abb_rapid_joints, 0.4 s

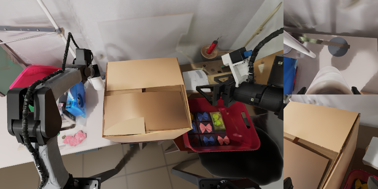R joints 7 71 72 -42 -26 -6, 336 -191 489, 62 53 -58, 52 -83 -21, 93. L joints -2 131 96 -20 -11 -14, 570 322 237, 58 17 -79, 28 -96 -1, 53. Camera 112 31 850, 45 0 -89, 0 -100 0
T_ROB_R: MoveAbsJ [7.2,71.0,72.1,-41.9,-26.4,-6.3], vmax, fine, tool0;
T_ROB_R: g_MoveTo 93.1;
T_ROB_L: MoveAbsJ [-2.1,131.0,96.5,-19.6,-11.2,-14.3], vmax, fine, tool0;
T_ROB_L: g_MoveTo 53.3;

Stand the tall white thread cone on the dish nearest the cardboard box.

T_ROB_R: g_MoveTo 93.0;
T_ROB_L: MoveAbsJ [-2.7,133.1,102.0,-20.1,-14.7,-17.1], vmax, fine, tool0;
T_ROB_L: g_MoveTo 12.6;
